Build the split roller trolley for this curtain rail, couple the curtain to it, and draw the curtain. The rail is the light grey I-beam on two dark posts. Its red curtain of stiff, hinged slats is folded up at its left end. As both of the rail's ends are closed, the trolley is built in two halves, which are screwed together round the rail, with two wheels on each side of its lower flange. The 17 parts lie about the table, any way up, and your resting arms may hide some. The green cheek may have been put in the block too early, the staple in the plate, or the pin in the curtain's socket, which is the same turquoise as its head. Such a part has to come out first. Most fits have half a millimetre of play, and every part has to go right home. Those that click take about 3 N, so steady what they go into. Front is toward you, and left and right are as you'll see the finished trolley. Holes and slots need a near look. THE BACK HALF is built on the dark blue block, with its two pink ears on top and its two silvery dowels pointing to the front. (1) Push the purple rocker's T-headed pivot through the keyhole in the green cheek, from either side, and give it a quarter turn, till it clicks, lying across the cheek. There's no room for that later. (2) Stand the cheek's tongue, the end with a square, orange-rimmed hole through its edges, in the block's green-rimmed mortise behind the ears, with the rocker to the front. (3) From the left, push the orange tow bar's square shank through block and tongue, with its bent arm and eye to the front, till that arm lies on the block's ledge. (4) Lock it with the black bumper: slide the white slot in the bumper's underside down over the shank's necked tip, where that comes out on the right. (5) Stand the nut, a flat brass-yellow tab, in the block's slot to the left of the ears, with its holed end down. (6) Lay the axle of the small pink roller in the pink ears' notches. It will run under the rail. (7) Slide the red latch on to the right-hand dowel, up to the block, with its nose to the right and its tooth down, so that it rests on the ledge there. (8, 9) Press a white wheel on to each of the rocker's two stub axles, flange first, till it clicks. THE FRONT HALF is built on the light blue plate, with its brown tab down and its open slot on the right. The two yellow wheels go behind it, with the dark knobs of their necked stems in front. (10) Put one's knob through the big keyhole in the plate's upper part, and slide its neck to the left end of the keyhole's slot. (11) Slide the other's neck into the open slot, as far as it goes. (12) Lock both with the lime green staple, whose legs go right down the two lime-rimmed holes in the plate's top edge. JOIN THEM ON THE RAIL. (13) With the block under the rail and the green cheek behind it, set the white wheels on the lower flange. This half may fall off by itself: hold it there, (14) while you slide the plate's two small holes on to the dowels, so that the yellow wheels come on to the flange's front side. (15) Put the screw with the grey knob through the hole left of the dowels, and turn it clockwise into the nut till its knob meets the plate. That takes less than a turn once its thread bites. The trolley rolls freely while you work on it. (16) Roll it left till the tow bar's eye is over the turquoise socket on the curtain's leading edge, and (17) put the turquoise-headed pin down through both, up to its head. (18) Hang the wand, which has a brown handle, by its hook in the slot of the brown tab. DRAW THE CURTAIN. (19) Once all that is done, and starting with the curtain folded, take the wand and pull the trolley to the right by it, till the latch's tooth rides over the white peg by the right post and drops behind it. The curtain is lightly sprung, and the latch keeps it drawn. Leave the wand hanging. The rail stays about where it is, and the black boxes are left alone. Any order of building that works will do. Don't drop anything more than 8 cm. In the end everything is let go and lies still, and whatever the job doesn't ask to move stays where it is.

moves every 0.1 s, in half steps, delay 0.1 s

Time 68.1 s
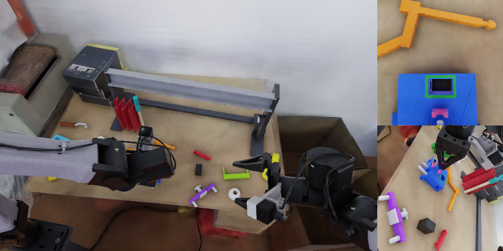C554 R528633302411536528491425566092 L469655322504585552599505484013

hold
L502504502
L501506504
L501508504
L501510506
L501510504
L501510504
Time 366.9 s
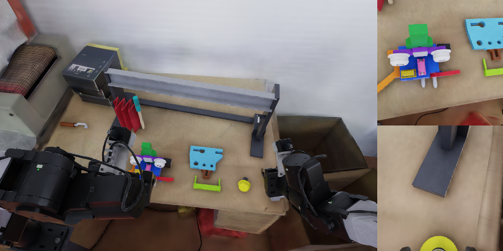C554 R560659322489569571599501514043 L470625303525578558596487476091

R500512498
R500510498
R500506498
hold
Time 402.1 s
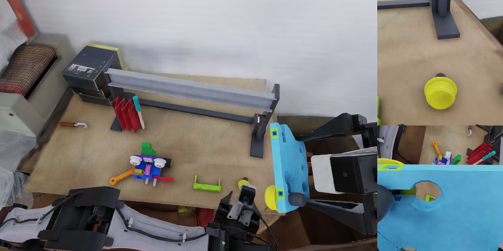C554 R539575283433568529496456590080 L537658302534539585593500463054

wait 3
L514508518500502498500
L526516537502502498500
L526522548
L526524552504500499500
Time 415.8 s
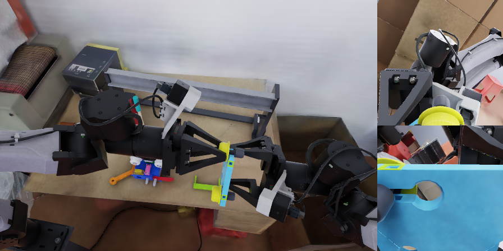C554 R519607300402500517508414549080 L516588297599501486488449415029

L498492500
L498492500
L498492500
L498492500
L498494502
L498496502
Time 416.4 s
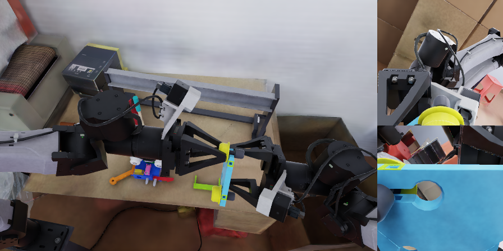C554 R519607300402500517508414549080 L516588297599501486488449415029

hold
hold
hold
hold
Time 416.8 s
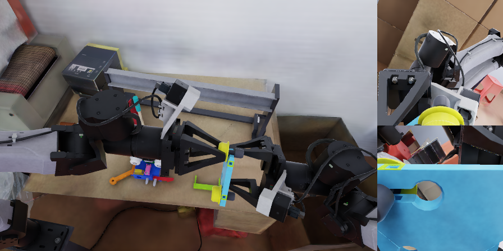C554 R519607300402500517508414549080 L516588297599501486489449415029

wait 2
L504498500
L506498501
L506498501
L506498501
L506498501
L506498501
L506498501
L506498501
L506498501
L506502501
L504506500
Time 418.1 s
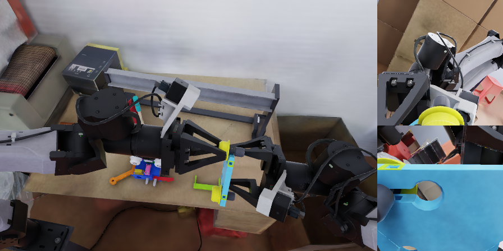C554 R519607300402500517508414549080 L516586297599500486488449415029

L504508500
L504508500
L504508500
L504508500
L502504500
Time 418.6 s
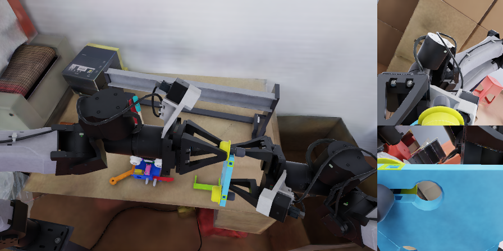C554 R519607300402500517508414549080 L516587297599501486489449415029

hold
L500504498500498500490
L499508494500498498490
L499516490
L498522488
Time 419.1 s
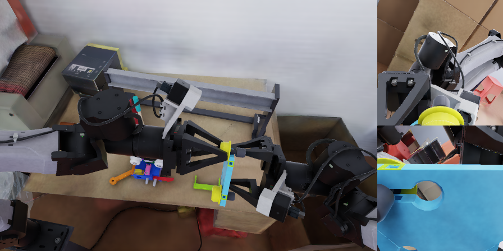C554 R519607300402500517509413549080 L516587297599500487489449415029

L496532483
L496540479500502502490
L495558473497506510490
L494576467494510515490
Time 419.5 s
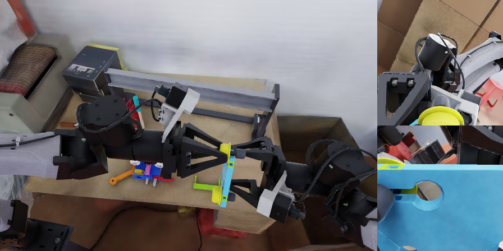C554 R519608300401500517508414550080 L516589296599499489490449414029

L493588463493512521490
R500498504 L493594461493512523490
R500498504 L494580469494510519490
R500496504 L495568475496510518490
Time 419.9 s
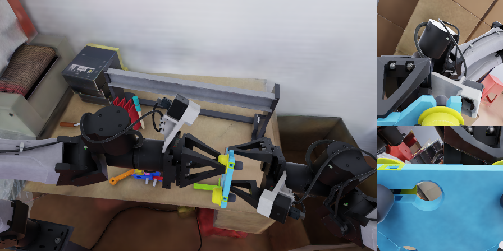C554 R519608300401501517508414550080 L516593294599501488490448415029

R500494504 L495566475496510518490
R500494504 L495566475496510520490
R500494504 L495566475496510520490
R500494504 L495566475494510519490
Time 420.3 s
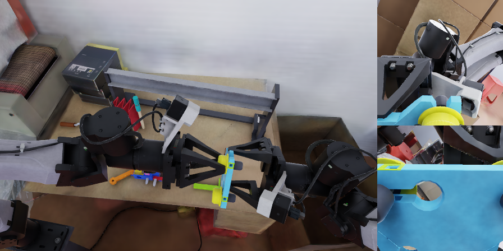C554 R519608300401501516507414551080 L516593294599501488490448415029

R499494506 L497564477494510519490
R501492506 L497560477496510520490
R501490506 L497560477496510520490
R501490506 L497560477496510520490
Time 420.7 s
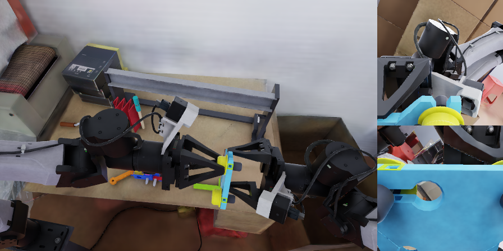C554 R519609299401502516507414551080 L515594294599500488490449415029

R500496502502500502490 L499530490497504510490
R500500498500500500490 L502500500500500500490
L502502500500500502515
L502502500500500502515
L500502500500500502512
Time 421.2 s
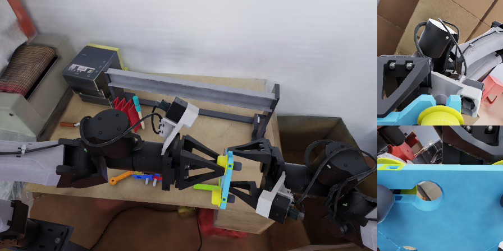C554 R519608300402501518508414551080 L516596293599503487490448415042

R500502496 L497490508
R499502494 L497482510501498494500
R499502494 L497480510501498492500
R499502494 L489480511501498494500
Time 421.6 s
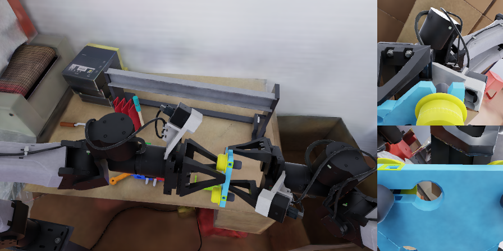C554 R519608300402501518508414550080 L516597293599504487491447416043

R499502494 L481480510501498494500
R499502494 L467480506503500494500
R501502494 L455480508503500492500
R500502496 L446470510503500490500
R500502496 L446464510503500490500
R500502496 L447464508503500490500
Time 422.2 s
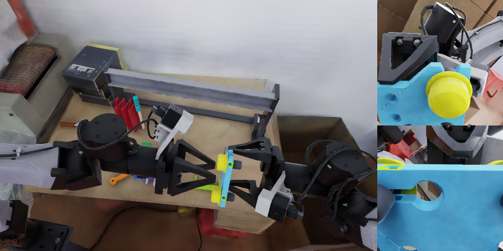C554 R519608300402501518508414551080 L510598294599505487491447416043

R500502496 L449470508503500492500
R509494491492502481490 L451476508501500494500
R520486486487504462490 L456478511501498494500
R556454469480508447490 L467480506
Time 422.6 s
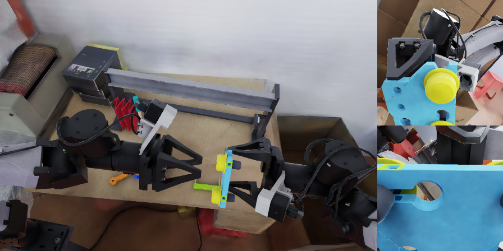C554 R520602298402508517502415552080 L504596295599502488491448415043

R586448456472510436490 L477482503
R616472444459514426490 L484484502
R635494432447516421490 L486484502
R635502422443516422490 L486484502
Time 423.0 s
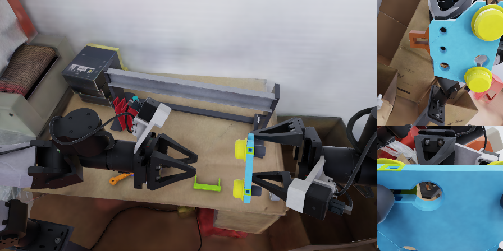C554 R533587296408530524489419557080 L503596295599502488491448415043

R632498413442514428490 L486484502
R606498428450510445490 L488484502
R577506447458506463490 L492490501
R543528459467500476490
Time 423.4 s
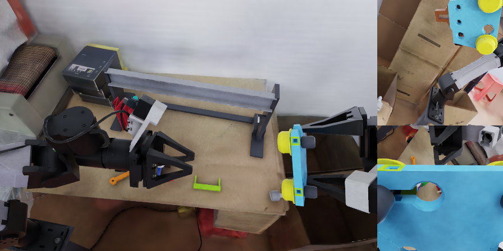C554 R547577289418550529480428567080 L502594295599500488490448415043

R518544472472496484490
R508540485479494489490
R503528494487496492490
R502522500489496495490
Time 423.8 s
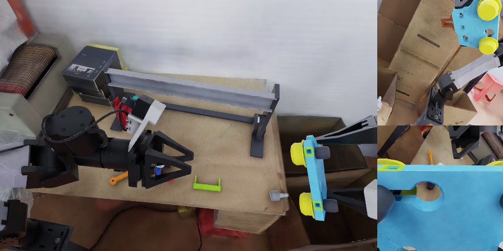C554 R549580286420555525476434571080 L502594295599500488490448415043

R502520502490496497490
R500516502492496497490
R500510500
R498504498
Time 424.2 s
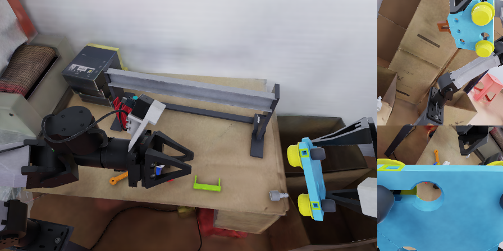C554 R549583287421558521474438574080 L502594295599500488490448415043

hold
hold
L500520516494484519500
L500538530487468541500
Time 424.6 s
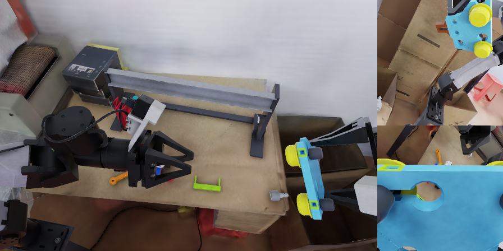C554 R549583287421558521474438574080 L501595295599502488491448415043

L502550536481454558500
L504548537480444564500
L504572533480442568540
L504604537479440572540
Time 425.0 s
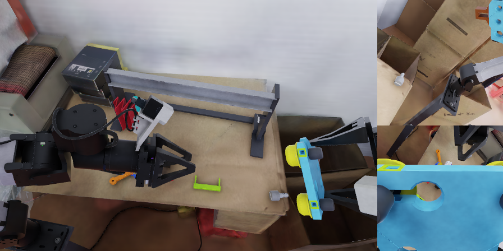C554 R549583287421558521474438574080 L502601299594532508527441424072

L507644539476438578530
L507666537476438580511
L504668531478440578506
L503660527481442574500
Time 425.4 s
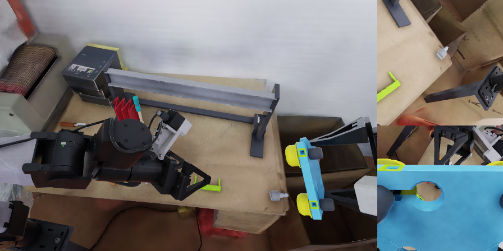C554 R549583287421558521474438574080 L505625302570567523566450444091

L503650523483442570500
L502646520483444570500
L496636518485446573500
L492626515484448577500
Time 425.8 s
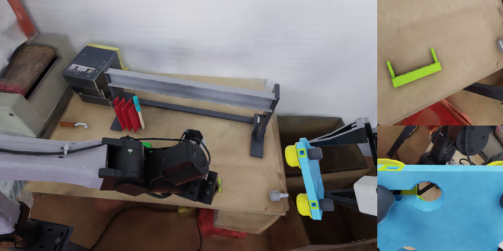C554 R549583287421558520474439574080 L509644304543586527588467466091

L482600512489456573500
L472580511491462569500
L476560515498474552500
L490550519502484536500
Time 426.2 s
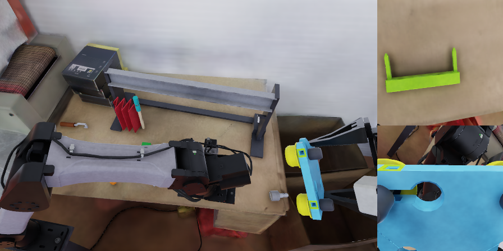C554 R549583287421558520474439574080 L516655305517596524598487484091

L482540518505490527500
L476532515505494523500
L472526511505496521500
L477524509506496519500
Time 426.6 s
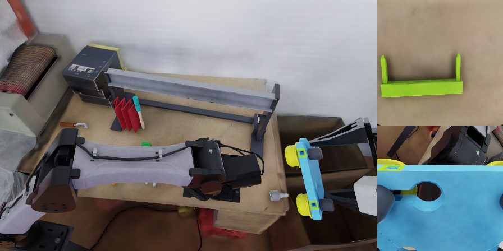C554 R549583287421558520474439574080 L516656306511597523599491487091

L479526509506498517500
L479528509506498517500
L479526509506498515500
L487514506505498511500
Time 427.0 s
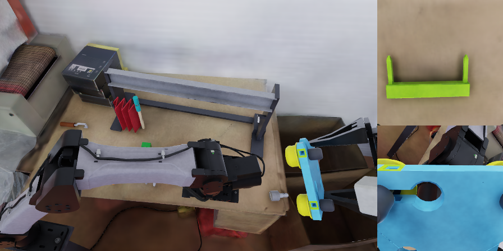C554 R549583287421558520474438574080 L514660307505597524599498488091

L493502505503500504500
L500496504
hold
hold
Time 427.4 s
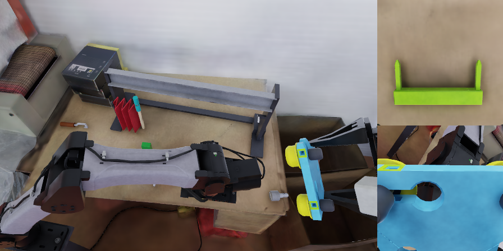C554 R549583287421558520474438574080 L513660308504597526599499488091

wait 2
L504506502500500498500
L507516507
L507524509
L505534511
L505538511
L501542508
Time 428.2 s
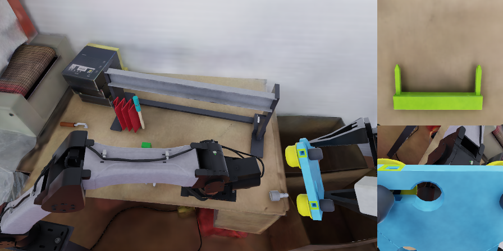C554 R549583287421558520474438574080 L513662309503597526599499489091

L503534506502502500500
L503532504
L505526505
L504524502
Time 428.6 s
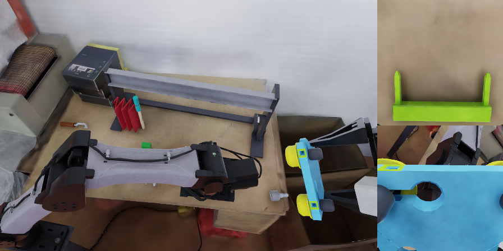C554 R549583287421558520474438574080 L513664309503596526599499490091

L504522500
L502522502
L502522500
L502522500
L502518500
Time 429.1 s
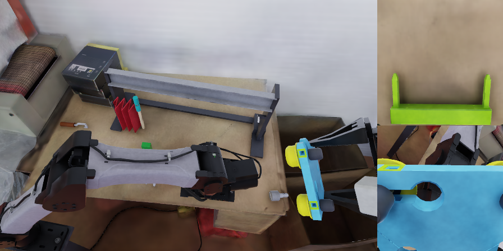C554 R549583287421558520474438574080 L513665310503596527599500489091

L502512500
L502504500
hold
hold
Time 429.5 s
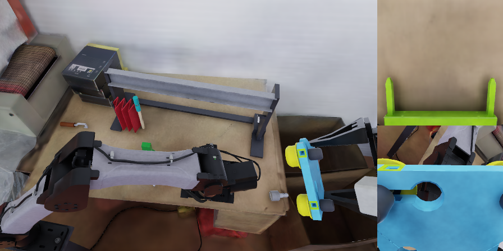C554 R549583287421558520474438574080 L513667310504596527599499489091

hold
hold
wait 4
L498498500500498500475
L498498500500498500475
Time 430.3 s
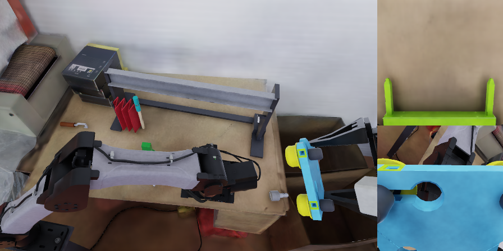C554 R549583287421558520474438574080 L513667310504596527599499489080

L498498500500498500486
L500496500500498500488
L500498500500500500488
L500498500500500500488
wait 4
L496490500500500502490
L490482497499500506490
L502464496498502500490
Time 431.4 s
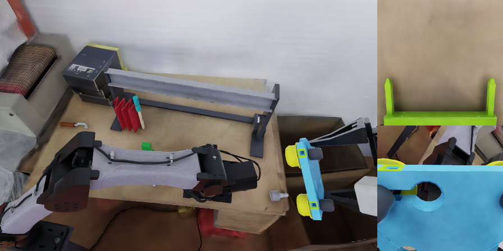C554 R549583287421558520474438574080 L513667310503596527599500489079

L517448494495502493490
L530422486486506468490
L537398474476508447490
L524360453465510427490
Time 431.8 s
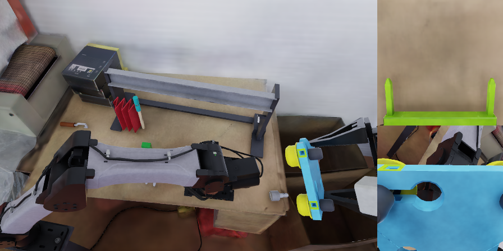C554 R549583287421558520474438574080 L512663309506597523599497488079

L532312437459512404490
L529286415459512392490
L529284399457512388490
L522296386457512390490
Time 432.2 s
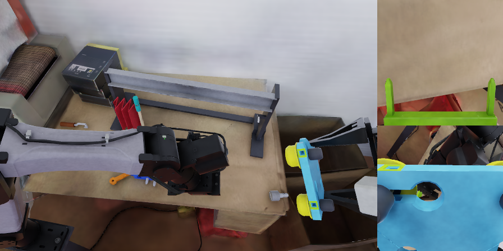C554 R549583287421558520474438574080 L507640301542590508591459491079

L517302379455514394490
L512306370455518392490
L508302372455518390490
L506308386457520388490
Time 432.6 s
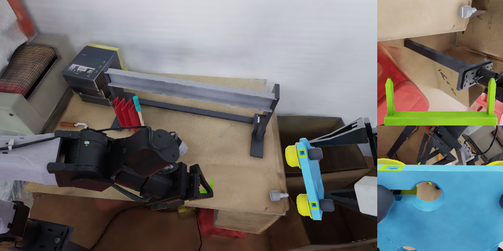C554 R549583287421558520474438574080 L503622286575566494566425501079

L505310398460520384490
L507328424465520391490
L505342442470522398490
L508370465480518419490
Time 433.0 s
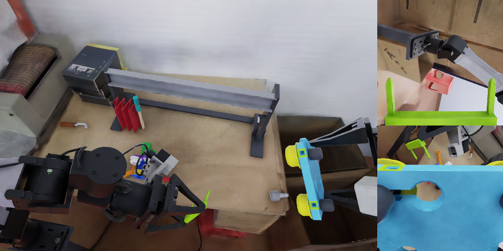C554 R549583287421558520474438574080 L503612276593533484535407513079

L507396479488516438490
L504408482494514453490
L500424482496514463490
L498438482497514471490
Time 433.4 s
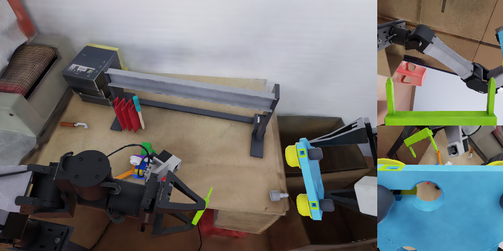C554 R549583287421558520474438574080 L505605275597515481519403517079

L496446481499514476490
L496452481501512478490
L496454481501512478490
L496458483500510480490
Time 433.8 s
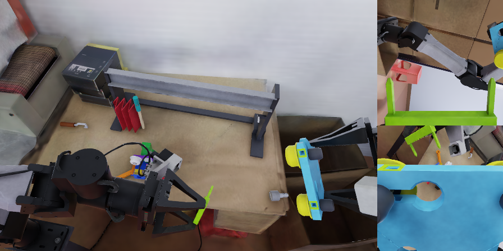C554 R549583287421558520474438574080 L505603275597512479516403517079

L498462488500508484490
L499470494499504488490
L499478496501502492490
L498484500
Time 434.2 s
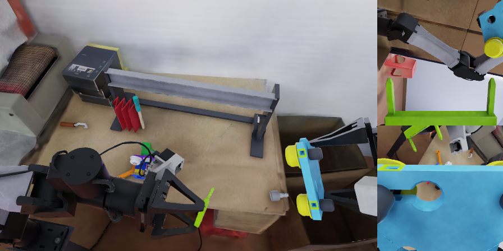C554 R549583287421558520474438574080 L505600273597506476511402517079

L500490502
L500492502
L500492502
L500494502
L500494502
L500494502
L500494502
L500494502
L500494502
L500494502
L500494502
L500494502
L500494500
hold
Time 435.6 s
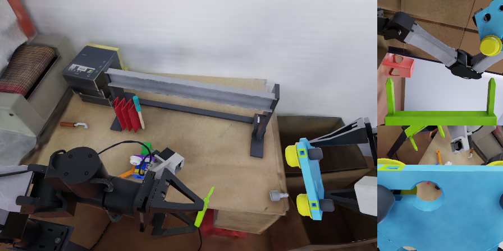C554 R549583287421558520474438574080 L505599273597506476510402517079

hold
R495502538515504508490
R491506575530508516490
R469526607545514524490 L500504500
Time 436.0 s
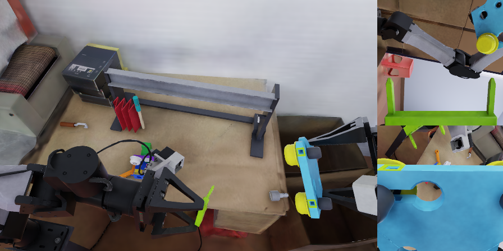C554 R548587292420555525478434572080 L505598273597505476509402516079

R450534625555518529490
R425530620569520533490
R409514618580522534490
R398496594594526538490
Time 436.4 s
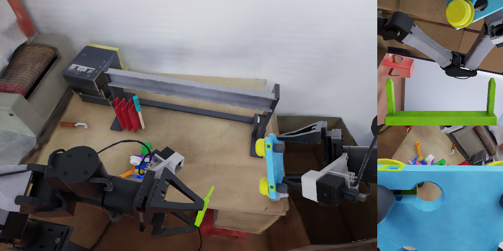C554 R537603303415540534486421560080 L505599273597506476510402516079

R388488573603528545490
R403474536601526549490
R420460508598526552490
R445464491573520543490
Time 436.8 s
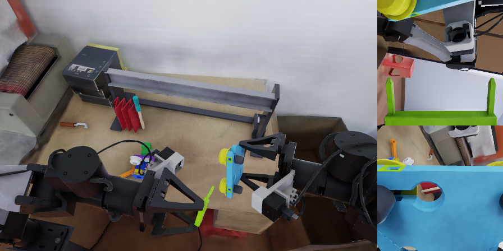C554 R522613302411520542495406534080 L505599273597506476510402516079

R468468480550516532490
R492448499537518527490
R507432525528522522490
R512436534522522519490
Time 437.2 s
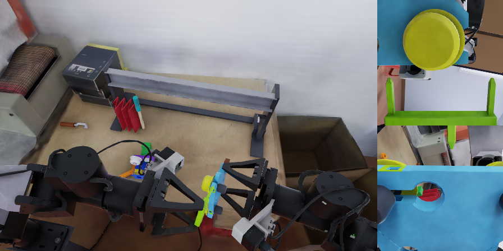C554 R518613297410508542502403522080 L505599273597506476510402516079

R512452530516520514490
R513458528515518512490
R511462526513518510490
R511468524511516509490
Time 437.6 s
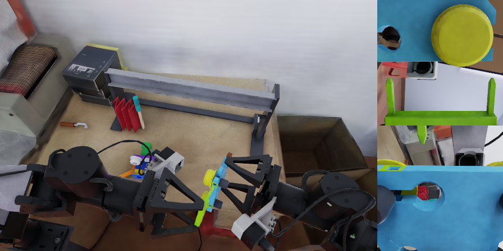C554 R518610299411504546505402519080 L505599273597506476510402516079

R508474519507514507490
R506482513505508505490
R503490506
R500494502
